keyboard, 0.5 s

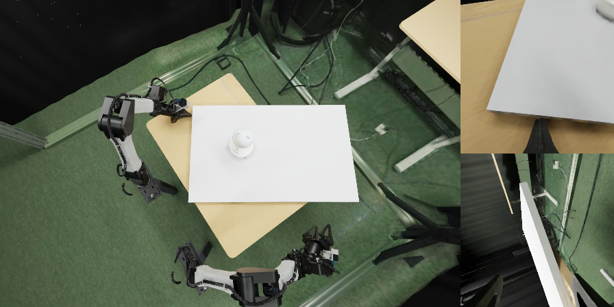R 399 991 -75, 56 32 77, -34 93 -14, 73. L -215 1032 477, 84 55 3, 9 -9 -99, 0. Camera 1051, 0 97 25, 100 0 0

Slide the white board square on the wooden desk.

R> d22 f43 w15 i4 q4 l6 z7 L> d13 w6 e1
